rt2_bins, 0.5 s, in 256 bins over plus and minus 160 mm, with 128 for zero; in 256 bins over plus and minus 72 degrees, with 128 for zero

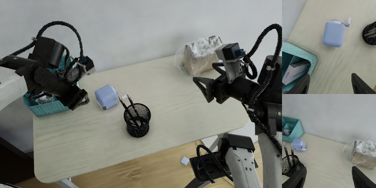R 204 -268 253, 85 40 -34, 42 -91 -1, 78. L 290 108 148, 23 -36 -90, -86 -52 -2, 69. Camera -122 2 740, 52 -13 -84, -23 -97 0

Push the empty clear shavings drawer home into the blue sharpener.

0 128 128 128 128 128 128 44 128 128 128 128 129 128 68
